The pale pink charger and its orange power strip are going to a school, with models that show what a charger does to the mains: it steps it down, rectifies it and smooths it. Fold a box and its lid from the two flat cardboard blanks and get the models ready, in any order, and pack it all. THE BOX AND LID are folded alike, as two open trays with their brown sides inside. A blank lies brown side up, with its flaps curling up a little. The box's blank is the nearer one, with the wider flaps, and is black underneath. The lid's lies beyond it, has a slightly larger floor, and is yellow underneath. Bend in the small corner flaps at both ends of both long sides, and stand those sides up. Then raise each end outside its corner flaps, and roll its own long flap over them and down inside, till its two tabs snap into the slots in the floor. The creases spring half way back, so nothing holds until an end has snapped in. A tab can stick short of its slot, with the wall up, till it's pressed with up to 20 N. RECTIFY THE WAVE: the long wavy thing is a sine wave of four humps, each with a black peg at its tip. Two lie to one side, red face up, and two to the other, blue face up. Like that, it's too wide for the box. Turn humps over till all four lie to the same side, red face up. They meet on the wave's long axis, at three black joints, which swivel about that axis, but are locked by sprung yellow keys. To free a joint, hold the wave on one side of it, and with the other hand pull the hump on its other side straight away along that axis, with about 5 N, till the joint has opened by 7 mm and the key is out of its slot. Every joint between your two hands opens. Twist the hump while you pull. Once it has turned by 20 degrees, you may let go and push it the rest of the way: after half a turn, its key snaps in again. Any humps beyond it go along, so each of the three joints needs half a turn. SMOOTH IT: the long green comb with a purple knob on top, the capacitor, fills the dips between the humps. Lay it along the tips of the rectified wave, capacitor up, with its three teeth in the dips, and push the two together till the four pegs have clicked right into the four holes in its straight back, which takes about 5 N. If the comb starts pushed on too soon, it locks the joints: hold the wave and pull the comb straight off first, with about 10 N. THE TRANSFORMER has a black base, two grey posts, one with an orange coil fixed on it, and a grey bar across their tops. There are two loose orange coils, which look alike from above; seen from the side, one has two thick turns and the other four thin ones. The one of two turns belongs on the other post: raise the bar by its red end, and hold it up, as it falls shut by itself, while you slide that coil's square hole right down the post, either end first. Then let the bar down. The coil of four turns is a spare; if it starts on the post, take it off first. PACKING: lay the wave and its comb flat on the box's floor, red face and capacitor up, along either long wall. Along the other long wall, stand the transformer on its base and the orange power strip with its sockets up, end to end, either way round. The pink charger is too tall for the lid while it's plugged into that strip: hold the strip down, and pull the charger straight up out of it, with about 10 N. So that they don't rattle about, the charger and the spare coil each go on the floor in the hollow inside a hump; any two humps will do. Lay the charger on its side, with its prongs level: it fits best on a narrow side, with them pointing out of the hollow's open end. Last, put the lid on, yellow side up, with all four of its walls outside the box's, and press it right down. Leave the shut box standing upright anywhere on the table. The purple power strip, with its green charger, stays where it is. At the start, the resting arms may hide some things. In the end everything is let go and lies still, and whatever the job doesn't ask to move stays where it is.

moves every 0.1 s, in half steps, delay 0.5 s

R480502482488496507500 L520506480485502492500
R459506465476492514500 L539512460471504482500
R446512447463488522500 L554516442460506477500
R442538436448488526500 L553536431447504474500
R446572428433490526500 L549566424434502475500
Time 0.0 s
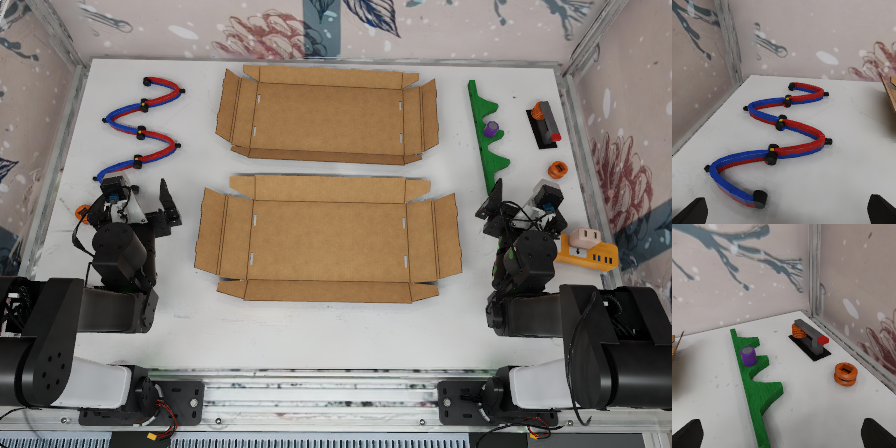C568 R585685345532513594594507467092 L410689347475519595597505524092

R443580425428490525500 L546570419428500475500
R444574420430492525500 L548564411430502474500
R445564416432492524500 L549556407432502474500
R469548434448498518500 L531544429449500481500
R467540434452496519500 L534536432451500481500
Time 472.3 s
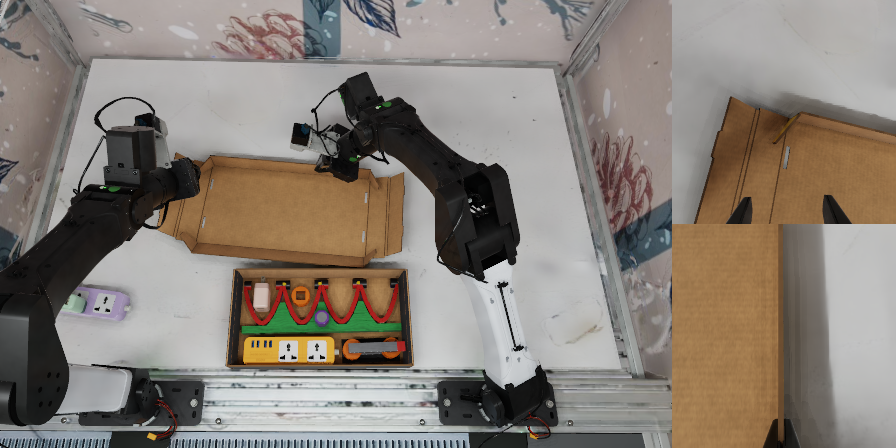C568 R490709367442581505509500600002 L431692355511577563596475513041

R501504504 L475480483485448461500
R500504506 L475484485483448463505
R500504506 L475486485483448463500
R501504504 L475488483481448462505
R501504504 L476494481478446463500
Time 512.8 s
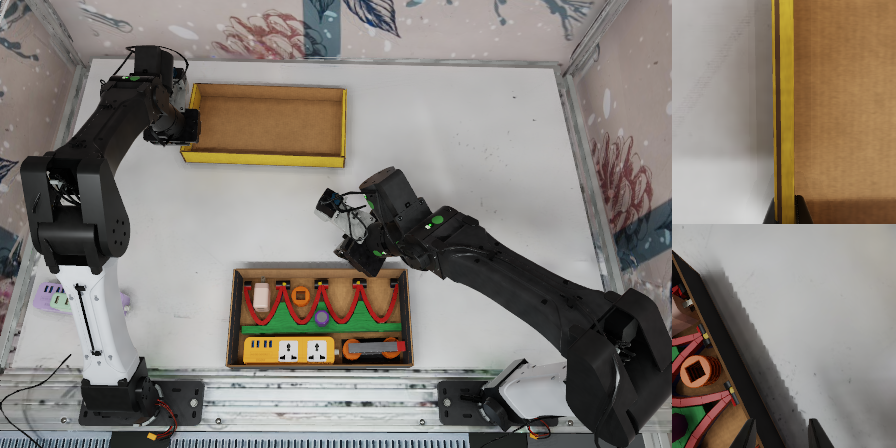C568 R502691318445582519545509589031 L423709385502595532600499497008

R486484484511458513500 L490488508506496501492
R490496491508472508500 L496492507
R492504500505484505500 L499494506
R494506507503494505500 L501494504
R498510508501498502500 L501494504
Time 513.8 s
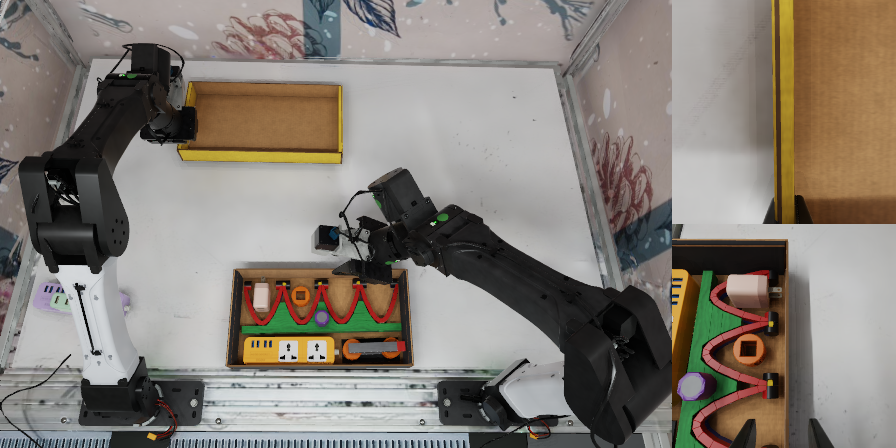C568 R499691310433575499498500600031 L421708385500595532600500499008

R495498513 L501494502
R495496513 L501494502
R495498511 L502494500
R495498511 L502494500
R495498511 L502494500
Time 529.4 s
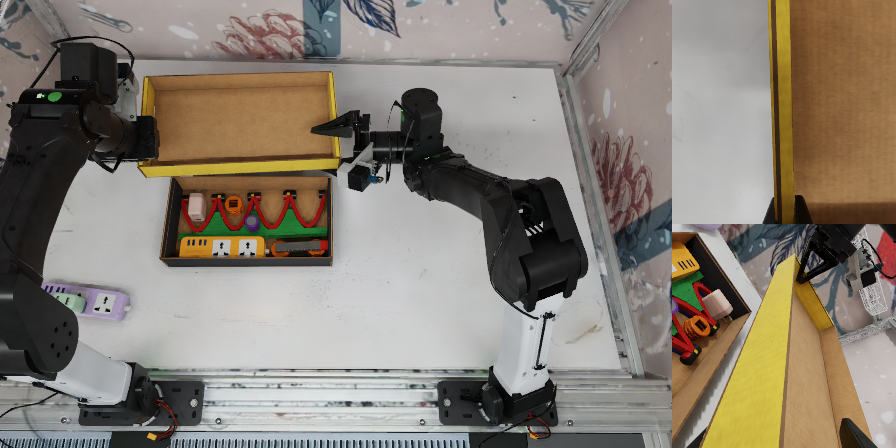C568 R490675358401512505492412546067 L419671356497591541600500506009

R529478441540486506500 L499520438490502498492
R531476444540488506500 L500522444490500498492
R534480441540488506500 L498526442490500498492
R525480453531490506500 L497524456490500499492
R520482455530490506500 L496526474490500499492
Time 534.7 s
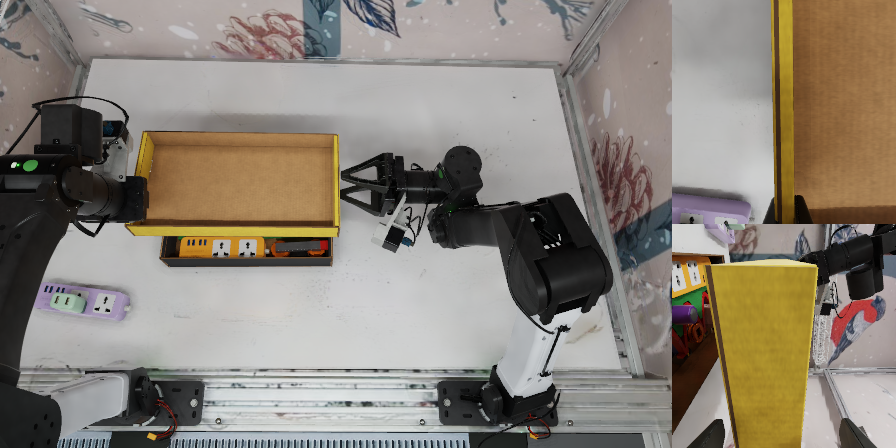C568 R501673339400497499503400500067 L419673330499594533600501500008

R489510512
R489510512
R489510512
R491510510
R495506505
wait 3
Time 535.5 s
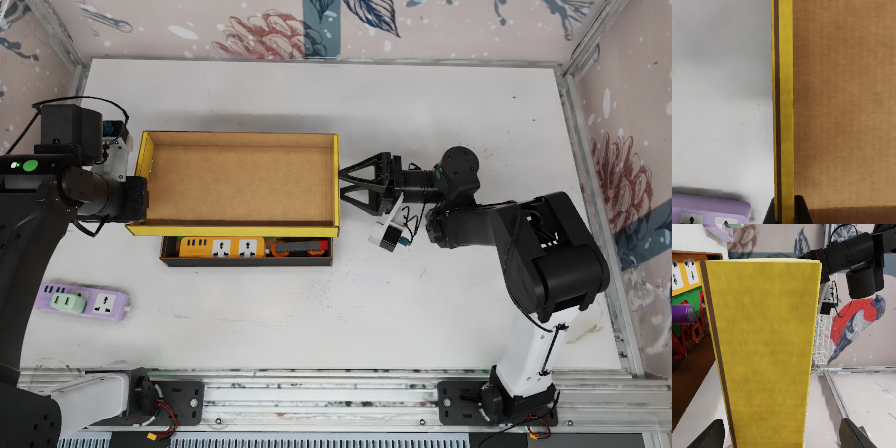C568 R500673340400496500504400500067 L419673330499594533600501500008

R498500500500498500494
R498500500500498500494
R498500500500498500488
R500502500500498500488
R500502500500498500488
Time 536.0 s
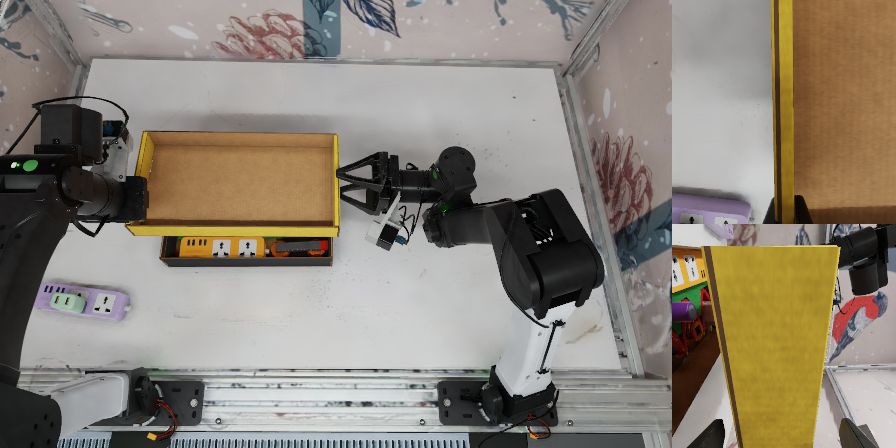C568 R499674341400496501504400501067 L419673330499594534600501500008

R500502498500498500488
R500500498500498500488
R500498498500498500488
R500498498500498500488
R500498498500498500494
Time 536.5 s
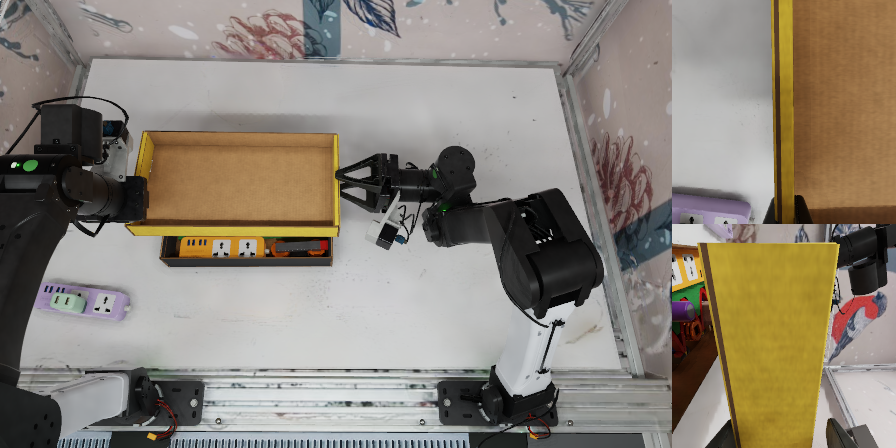C568 R499674341400496501504400501050 L419673330499594534600500500008

R500498498500498500494
R500498498500498500494
R500498498500498500504
hold
hold
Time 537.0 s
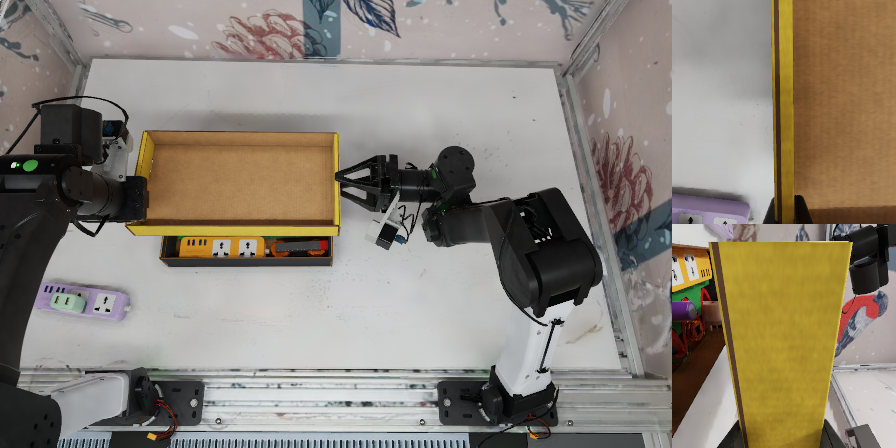C568 R499674341400496501504400501041 L419673330500594534600500500008

L500500500500502502522
L500500498500502500522
L500500498500502500518
hold
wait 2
L500470494496502501500
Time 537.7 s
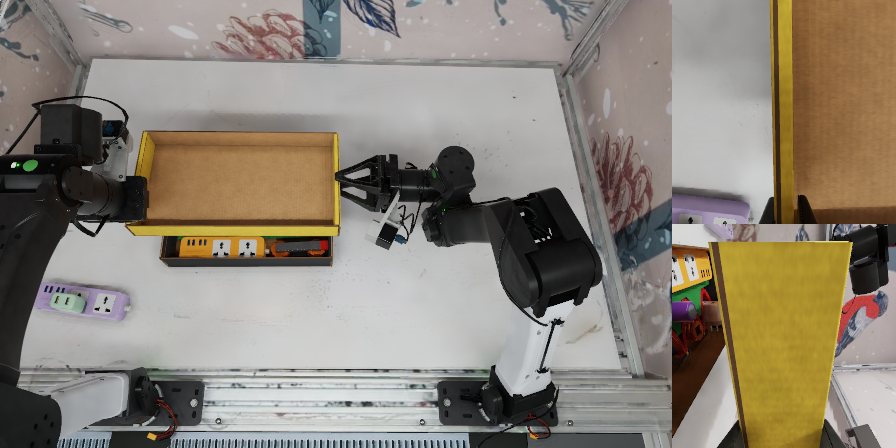C568 R499674341400496500504400501041 L419673330500594534600500500020

L500442485494504500500
L500432485494504500500
L483434502500506500500
L468450512502508499500
L446478523504508499500
L437498529508508500500
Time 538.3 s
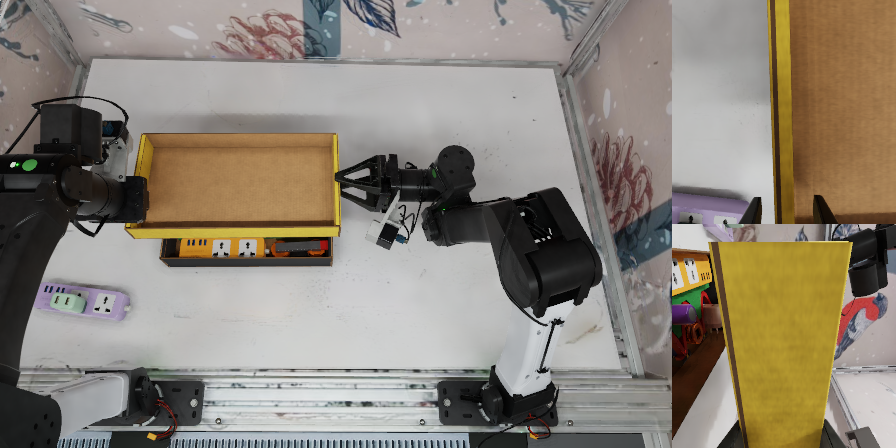C568 R499674341400496499504400502041 L419672330500594533600500500030

L443510531508510500500
L448510532510510501500
L457512530508508500500
L463510524507506498500
L470508521505506497500
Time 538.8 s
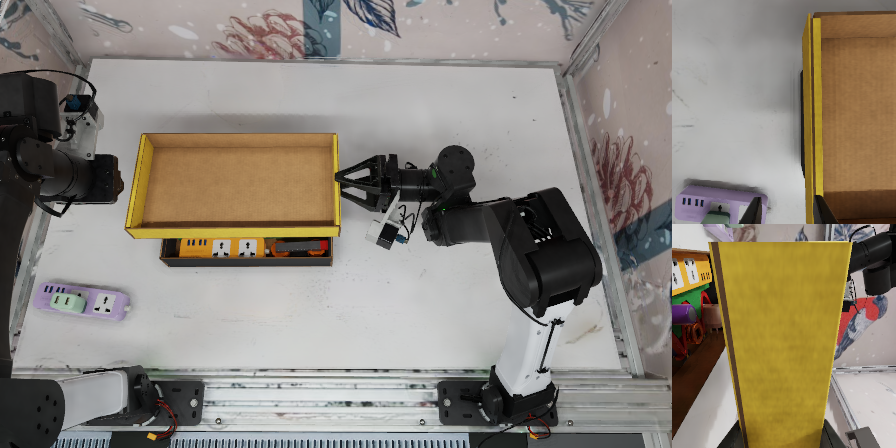C568 R499674341400496499504400502041 L411662333499593536600501501030

L475508516504506499500
L483504516504506499500
R500500500454500501500 L493500513504506499500
R500500498411498500500 L499500510502506499500
R500500498372496500500 L504500509
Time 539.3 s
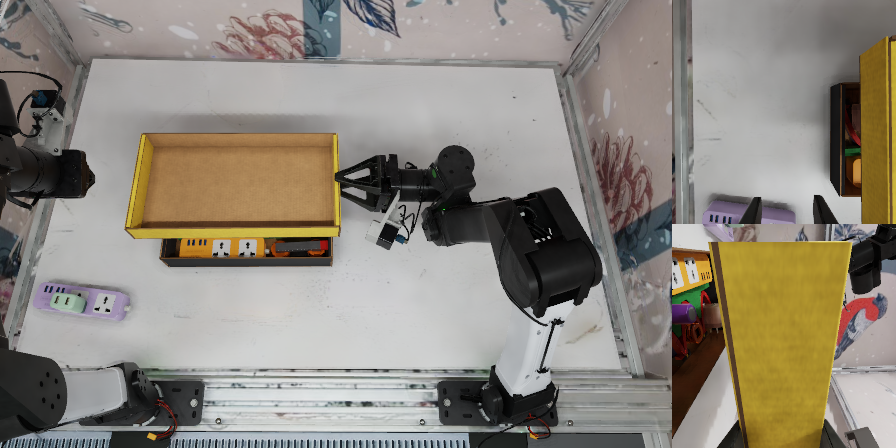C568 R499674341400496499504400501041 L399663337498592540600501501030

R500502498351494501500 L504500509
R500500498341492500500 L504500507
R500500498337492501500 L504498507
R500500498335492501500 L504498507
R499500496333492500500 L504498507
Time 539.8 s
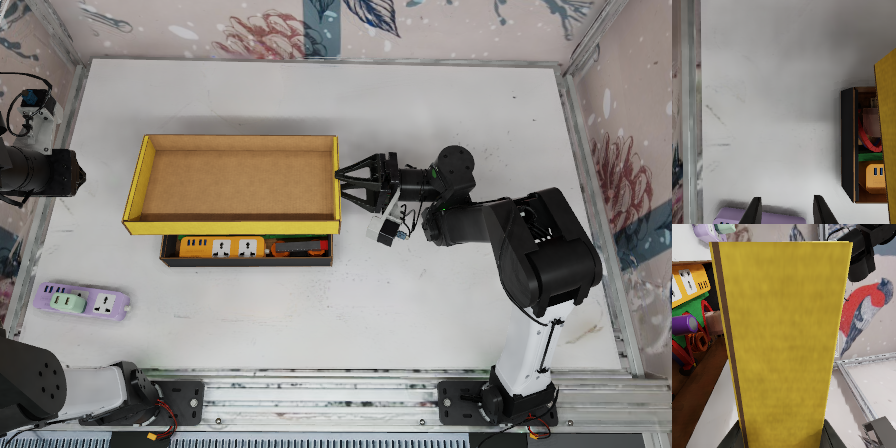C568 R499674341400496500504403522041 L396664338498591541600502500030

R499500496333492500500 L504498507
R500500498331492500500 L504498507
R500500498331492500500 L504498507
R500500498331492500500 L502496507
R501498496333492500500 L501496504
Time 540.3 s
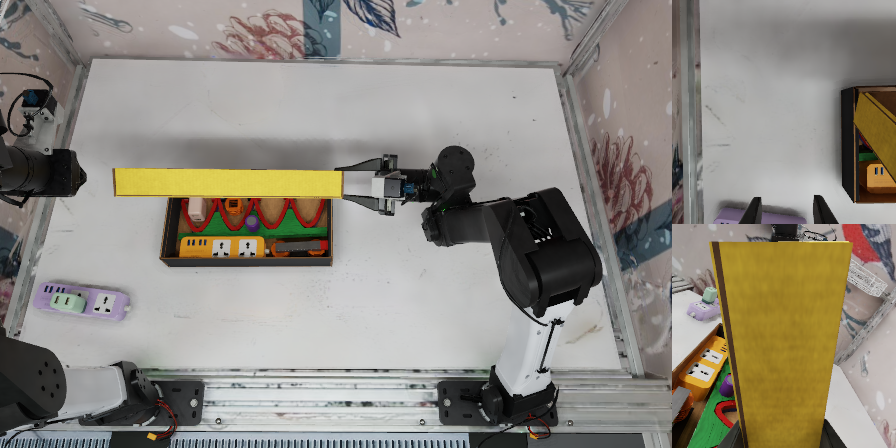C568 R499674341400496501502458591041 L396665338498591541600502500030

R499498496333492500500 L501494504
R499496496335492501500 L501494504
R501496496335492501500 L501494502
R494496499374496492500 L500494502
R488496499414498482500 L500494502
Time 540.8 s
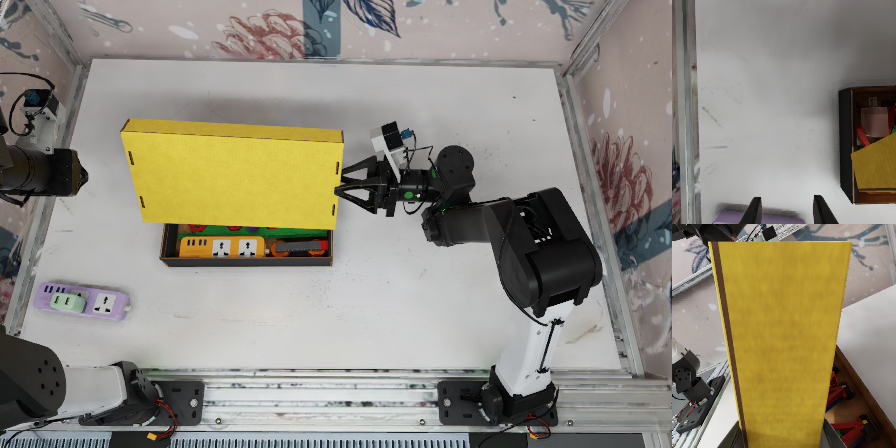C568 R499675341400496501499553585041 L396665338500591541600501499030

R488492499451498481500 L500494502
R484476500473498483500 L500494502
R485478500482498483500 L500494502
R486484498486496484500 L500494502
R491484496494496490500 L499494504
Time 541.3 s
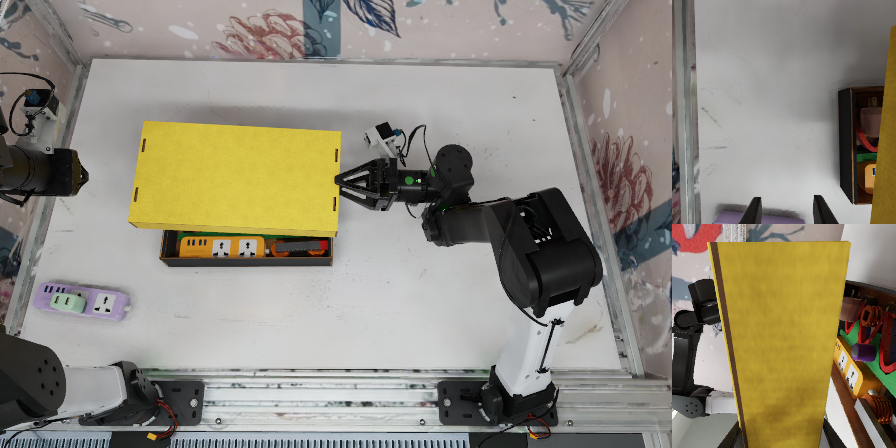C568 R499677341400499501499600508041 L396665338500591541600501499030

R496482493501496496500 L500494502
R496482493504496499500 L500496502
R496474493508494502500
R495470495512494503500
R495466495513494505500
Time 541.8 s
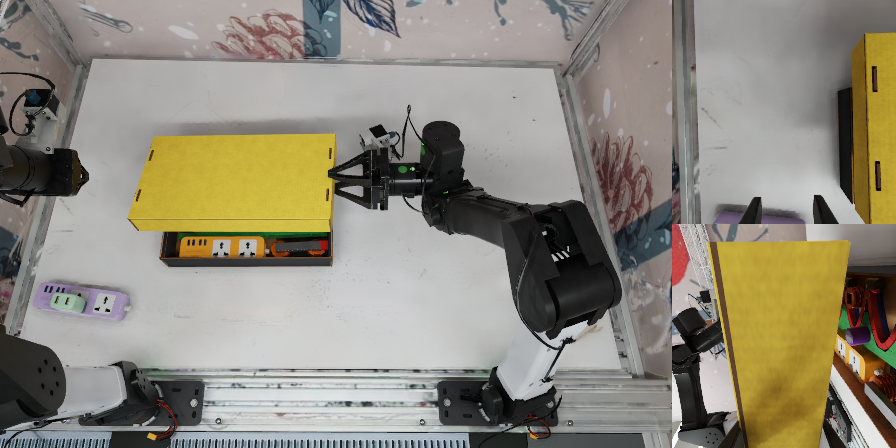C568 R497676343401511501511598485041 L396665339500591541600501498030

R495464497513494505500
R495462497515494506500
R495462497515494506500
R495462497513494505500
R495462497513494505500
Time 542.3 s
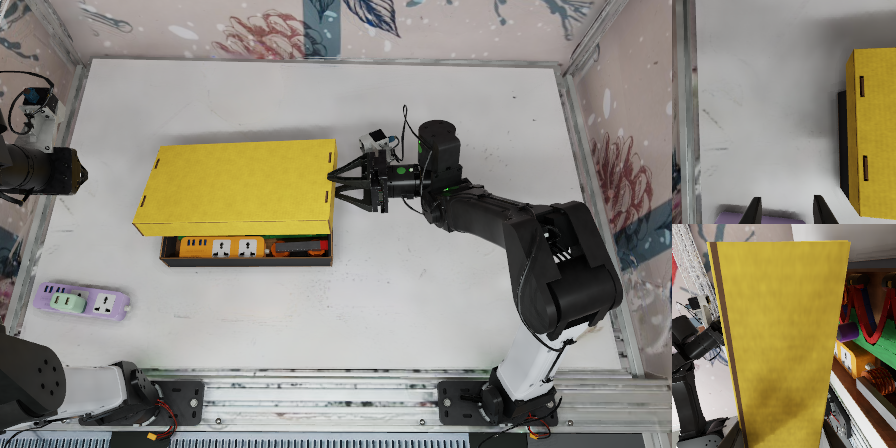C568 R497679342401515501514597480041 L396664339500591541600501498030

R495462497515494506500
R495462497515494506500
R495460497515494506500
R495462497515494506500
R495462497515494506500
R495462497515494506500
R495460497515494506500
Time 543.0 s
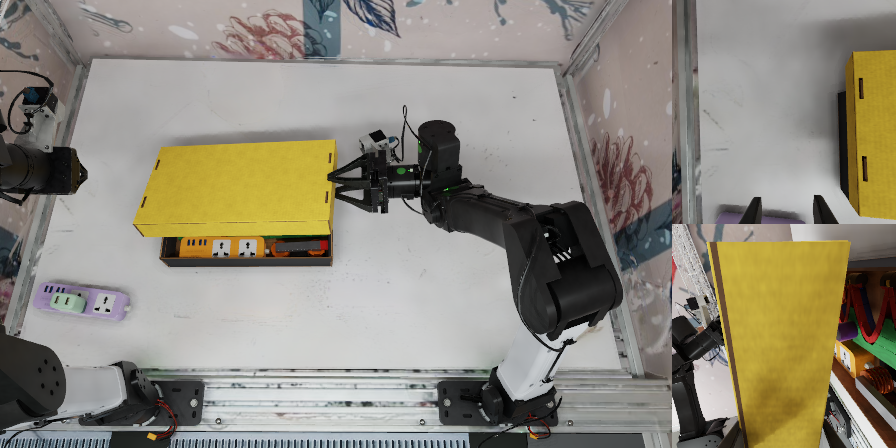C568 R497679342401515501514597480041 L396664339500591542600501498030

R495460497515494506500
R495464497513494505500
R495470497511494505500
R495474495509494504500
R495474495509494504500
R495474495509494504500
R495474495509494504500
R495474495509494504500
R495476495507496504500
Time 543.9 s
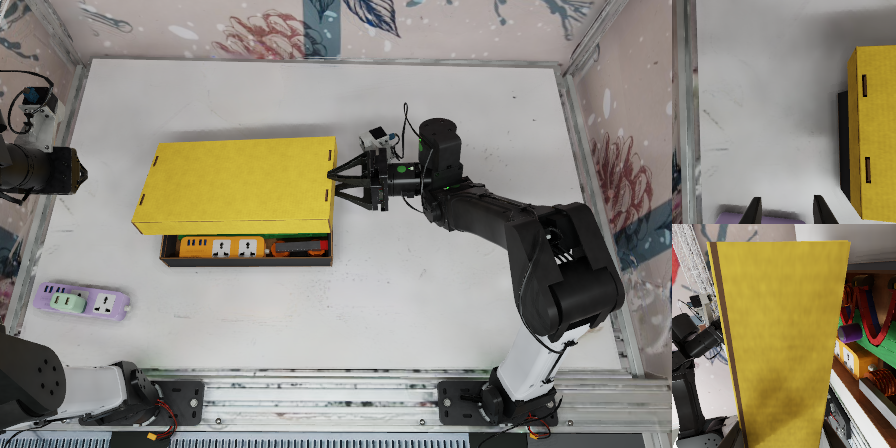C568 R497677342401514501514598483041 L396664339500591542600501498030

R498482493505496503500
R499490496
R499496498
hold
hold
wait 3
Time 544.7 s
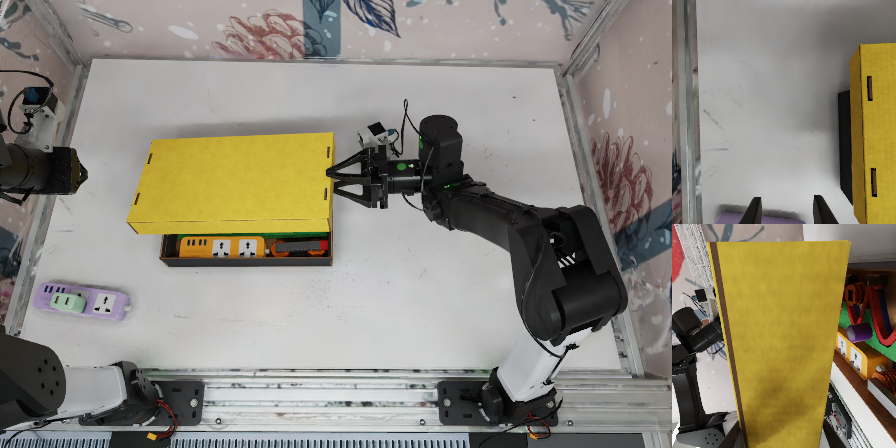C568 R496674342401513500513598486041 L396664339500591542600501498030

hold
hold
hold
hold
hold
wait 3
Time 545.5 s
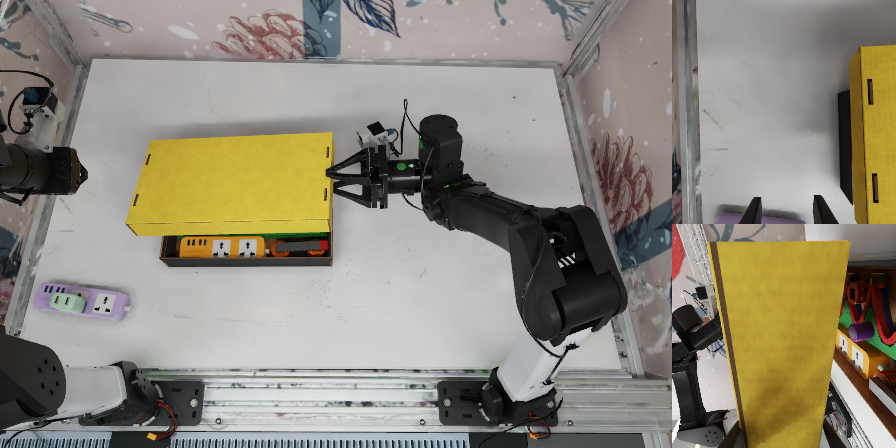C568 R496674342401513500512598487041 L396664339500591542600501498030

R500518498
R501532496500498500500
R501544494
R502558492494496499500
R502566490492496498500
R502568490493498496500
R504566491495498497500
